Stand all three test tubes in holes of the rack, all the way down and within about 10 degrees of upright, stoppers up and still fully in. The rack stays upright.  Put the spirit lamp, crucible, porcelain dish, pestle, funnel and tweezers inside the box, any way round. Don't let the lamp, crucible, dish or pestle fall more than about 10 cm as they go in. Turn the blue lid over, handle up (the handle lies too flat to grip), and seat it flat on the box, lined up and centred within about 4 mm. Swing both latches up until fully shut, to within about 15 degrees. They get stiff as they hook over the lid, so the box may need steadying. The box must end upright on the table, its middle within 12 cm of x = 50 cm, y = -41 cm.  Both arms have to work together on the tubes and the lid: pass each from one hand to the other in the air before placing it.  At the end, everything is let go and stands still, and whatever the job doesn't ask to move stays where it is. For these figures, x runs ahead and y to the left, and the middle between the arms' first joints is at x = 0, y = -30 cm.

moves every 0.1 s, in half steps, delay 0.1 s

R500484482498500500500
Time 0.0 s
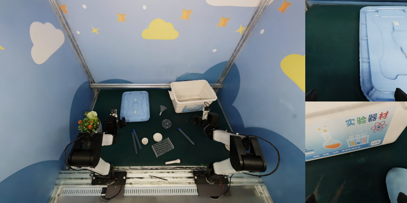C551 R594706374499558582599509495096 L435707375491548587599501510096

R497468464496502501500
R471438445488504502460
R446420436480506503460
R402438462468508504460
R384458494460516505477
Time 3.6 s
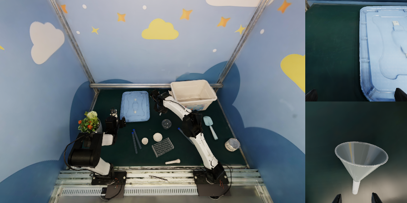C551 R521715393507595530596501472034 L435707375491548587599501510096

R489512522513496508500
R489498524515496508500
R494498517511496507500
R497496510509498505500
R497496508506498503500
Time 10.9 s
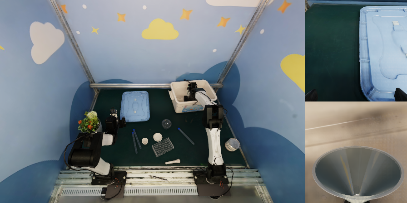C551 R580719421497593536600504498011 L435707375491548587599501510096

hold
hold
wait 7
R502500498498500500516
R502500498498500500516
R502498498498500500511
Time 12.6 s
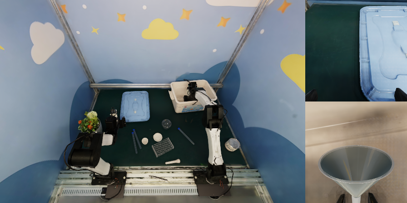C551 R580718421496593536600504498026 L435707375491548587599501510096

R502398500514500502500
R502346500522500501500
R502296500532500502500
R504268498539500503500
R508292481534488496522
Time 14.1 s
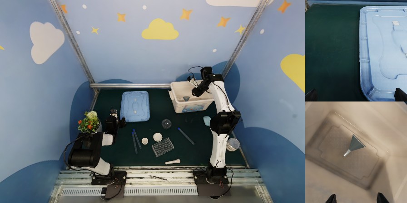C551 R584671406493589544569473567047 L435707375491548587599501510096

R518444431500410454500
R516458435498412452500
R517470441498414452500
R516498448489426461500
R516528452478438469500
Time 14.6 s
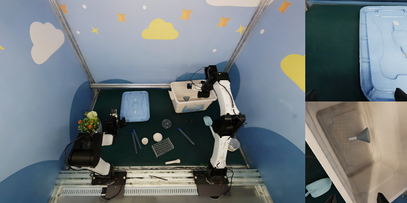C551 R586664397494592540516462591047 L435707375491548587599501510096

R513544462473456477500
R513552474474470483500
R512544486480484488500
R513534488485492492500
R511520491491496493500
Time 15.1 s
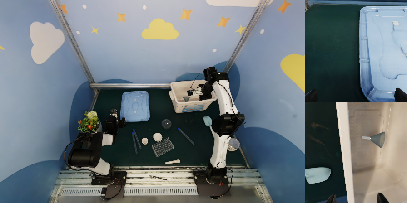C551 R586669393495595530489470595047 L435707375491548587599501510096

R511516491493500495500
R511516493493502495500
R511516491493502495500
R509514493494502497500
R507512493494502497500
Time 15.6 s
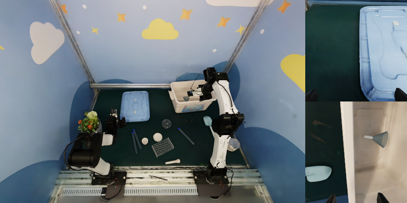C551 R587670393496596528488472595047 L435707375491548587599501510096

R503506496
R499506496
R498504498
R498504500
R498504500
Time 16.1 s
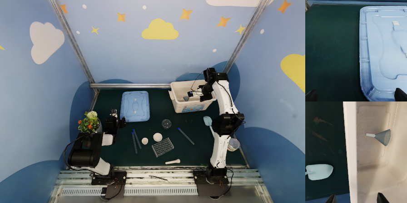C551 R588670392498596527488473595047 L435707375491548587599501510096

hold
hold
hold
R500496502
R500496502
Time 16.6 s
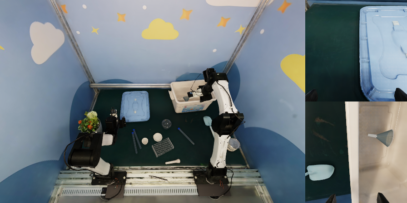C551 R588671392498597526488474596047 L435707375491548587599501510096

R500496502
R499520504498498500500
R497544508494498501500
R497564510488498502500
R496574513488498502500
R496564515490498501500
R495552509492498501500
R497532508
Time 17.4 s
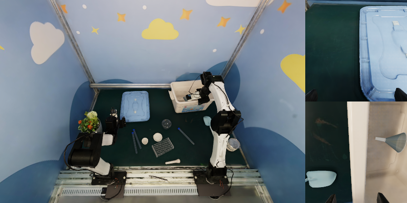C551 R588681393498598519488481597047 L435707375491548587599501510096

R497524504
R498518502
R498516500
R498512498496500502460
R498512498496500502460
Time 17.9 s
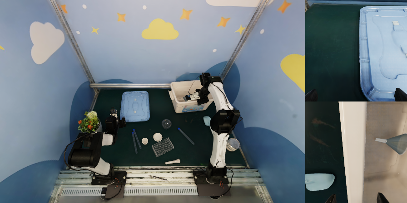C551 R588684395498598519488481597038 L435707375491548587599501510096

R498512496496500502471
R496510499498500502487
R496510499498500502487
R498510498498500502487
R498488496502500502490
R498466496506500503490
R481448492510500503490
R466428490517502504490
R443428481515504504490
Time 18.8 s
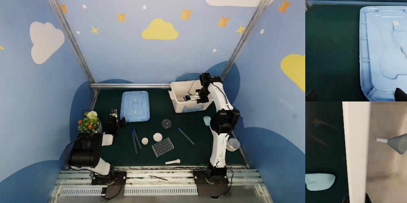C551 R588684394498598519488481597014 L435707375491548587599501510096

R416430472513506504490
R397432467513506504490
R391434463513504504490
R397438467513506504490
R405440470515508504490
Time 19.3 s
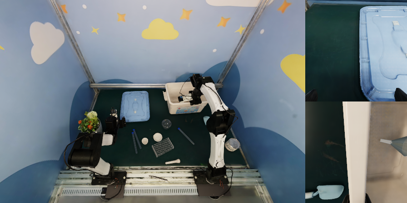C551 R573684389499599514491486599013 L435707375491548587599501510096

R435460478517508504490
R458478487517506504490
R479484497519504506490
R481490506517500506490
R481490506513500504490
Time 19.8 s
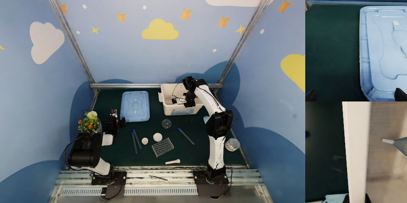C551 R564684385500599516494484599013 L435707375491548587599501510096

R481488508511500505490
R481488508511500505490
R481488508511500505490
R481488510511500505490
R481488510509500505490
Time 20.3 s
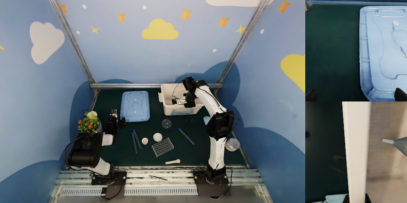C551 R564684384500598517494483598013 L435707375491548587599501510096

R481488510509500505490
R483488510509500505490
R483490510509500505490
R485490512509500505490
R485490512507498505490
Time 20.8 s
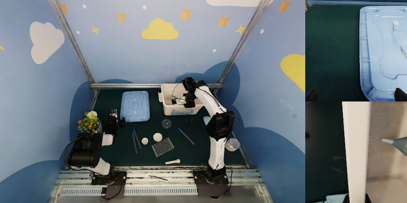C551 R564684384500598518496482598013 L435707375491548587599501510096

R487490512507498505490
R491490509505496505490
R499490508504498503490
R505490509
R505490507
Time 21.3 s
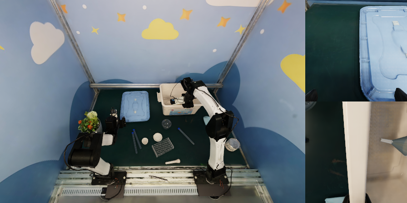C551 R561684384499598519495481598013 L435707375491548587599501510096

R505490507
R505490507
R503490508
R501490506
R501492506
R499492506
R499492504
R499494504
R501494504
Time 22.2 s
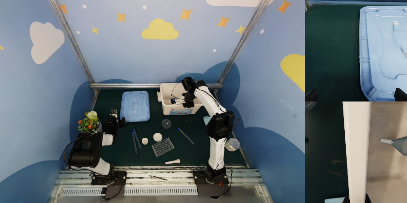C551 R562684385497598519495480598013 L435707375491548587599501510096

R501496504
R502496504
R506498499
R510498497499502494490
R511500493497502492490
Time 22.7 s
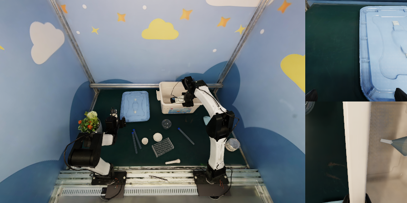C551 R560683386494597522495478597013 L435707375491548587599501510096

R513500492497502492490
R511502493497502494490
R511504491497502494490
R507504491
R505502493
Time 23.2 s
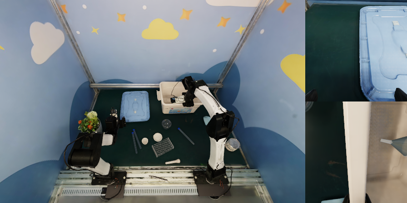C551 R561683386496598522495478597013 L435707375491548587599501510096

R503502494
R501502494
R499502496
hold
hold
R500512498
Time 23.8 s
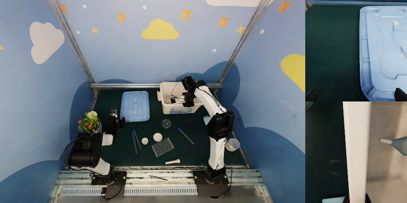C551 R562683386497598521495479598013 L435707375491548587599501510096

R500522498
R498522502
R502524504
R503524506498502502531
R501522506498502502531
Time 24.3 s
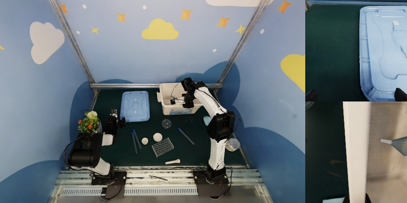C551 R562684385498597523494477597016 L435707375491548587599501510096

R502524502494502501525
R508528485488502500500
R509530477484502498500
R511532474482502498500
R509528475484502498500
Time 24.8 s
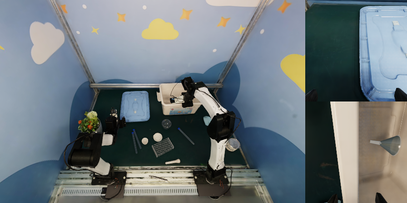C551 R561684389497596528494472596044 L435707375491548587599501510096

R507504475484500498500
R503478475488500500500
R502448482492500501500
R500436486494500503500
R498450486492500503500
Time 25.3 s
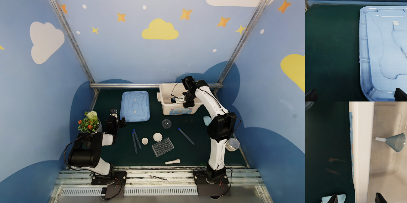C551 R562678385497597525494475597044 L435707375491548587599501510096

R498474484488500502500
R498478482494506503500
R494464487503510508500
R461466463505530511540
R432464438504548514540
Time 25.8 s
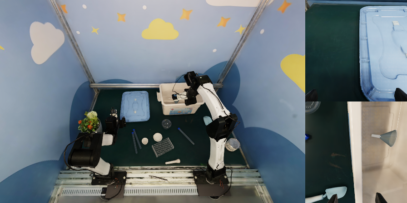C551 R562671383497597525498475597053 L435707375491548587599501510096

R398486408498558514526
R384514398490566513505
R390542397481572510500
R395552404481578508500
R397554404481580508500
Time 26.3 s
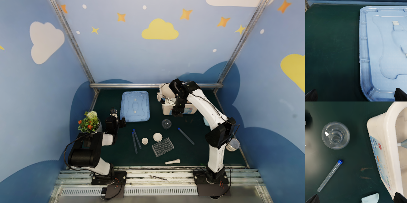C551 R540672364497598520528482594087 L435707375491548587599501510096

R395556402479580509500
R395570406477584507500
R396586410473586507500
R414620426474578505500
R428638445478568505500
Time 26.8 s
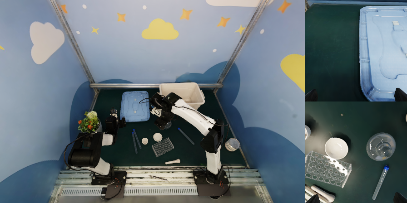C551 R520682344500600509566494575087 L435707375491548587599501510096

R450632472487554506500
R457616495493542509500
R467588508499528510500
R471568510501518510500
R475544509501510508500
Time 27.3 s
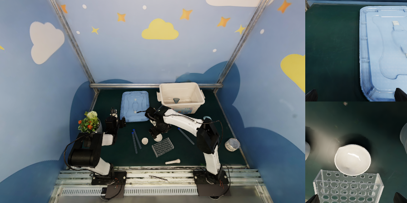C551 R515703338501600500585499553087 L435707375491548587599501510096

R481528506499506504500
R484520504
R490520501
R490518501
R490518501
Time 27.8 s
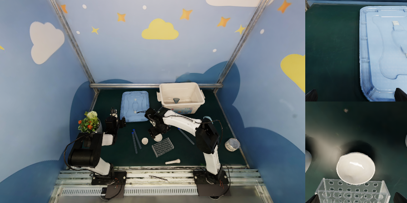C551 R513706339498600501587501550087 L435707375491548587599501510096

R492514501
R492504503
R492496503
R494494503
R496496502
